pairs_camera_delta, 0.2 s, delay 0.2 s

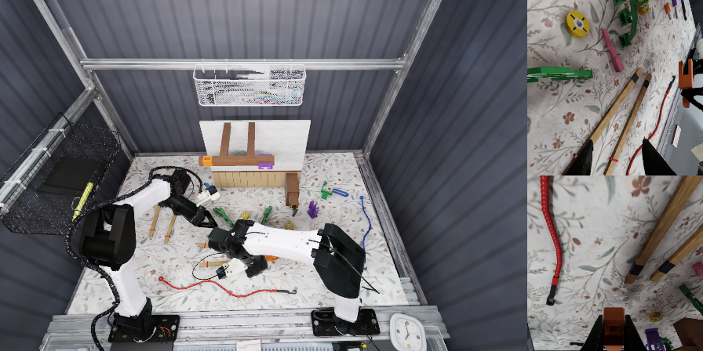R -19 286 807, 19 49 85, -39 -76 52, 15. L -185 175 885, 69 58 44, 51 5 -86, 40. Camera 891, 0 -64 -77

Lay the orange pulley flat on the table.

R: position x=+16 y=+24 z=+22 rotation rx=-1.4 ry=+2.1 rz=-9.2 grip=-15 | L: rotation rx=+0.1 ry=+0.0 rz=+0.0 grip=+1
